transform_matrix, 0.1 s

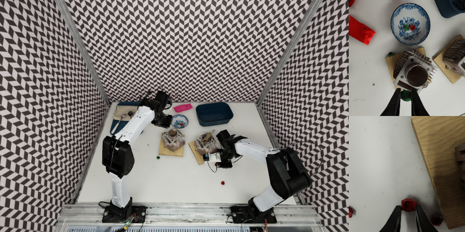R 244 -182 23, -1 16 -99, 100 1 -1, 19. L 407 111 175, 26 -24 -94, -34 -93 14, 18. Camera -115 61 899, 63 1 -78, 0 -100 -1
right matrix: -0.008 1.000 -0.009 0.244 0.986 0.009 0.164 -0.182 0.164 -0.008 -0.986 0.023; gripper: 0.019
left matrix: 0.903 -0.345 0.256 0.407 -0.286 -0.928 -0.238 0.111 0.320 0.142 -0.937 0.175; gripper: 0.018

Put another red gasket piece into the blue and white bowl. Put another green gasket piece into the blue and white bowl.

right matrix: -0.009 1.000 -0.009 0.243 0.986 0.010 0.164 -0.182 0.164 -0.008 -0.987 0.023; gripper: 0.002
left matrix: 0.832 -0.465 0.303 0.474 -0.396 -0.880 -0.264 0.069 0.389 0.099 -0.916 0.145; gripper: 0.001
